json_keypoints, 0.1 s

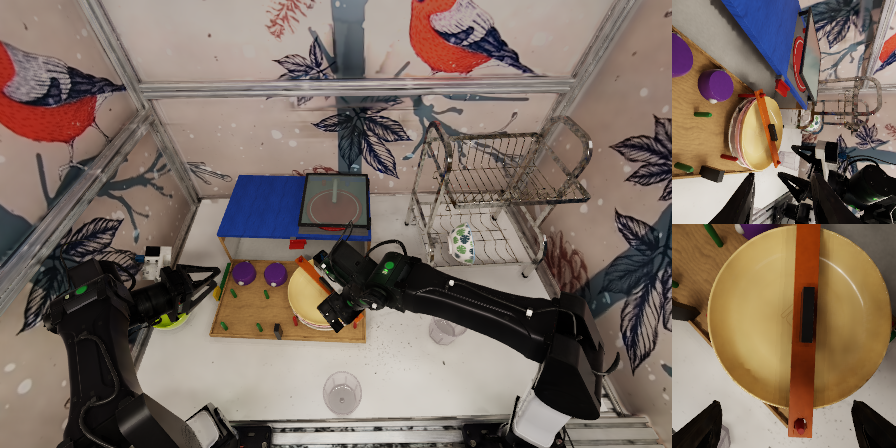R 260 50 152, 30 29 -91, 70 -72 1, 89. L 265 320 252, 64 -66 -40, 14 -41 90, 40. Camera -48 61 797, 64 0 -77, -1 -100 -1
{"right": {"points": [223.1, 15.2, 261.3, 221.4, 88.6, 151.8, 297.7, 10.4, 152.7]}, "left": {"points": [189.0, 398.4, 300.1, 269.6, 307.2, 278.4, 261.0, 331.9, 224.8]}}

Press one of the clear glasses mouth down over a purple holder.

{"right": {"points": [192.2, 6.9, 277.4, 197.9, 85.5, 171.4, 272.8, 4.5, 172.8]}, "left": {"points": [189.0, 398.4, 300.2, 269.6, 307.0, 278.9, 261.0, 332.0, 224.7]}}
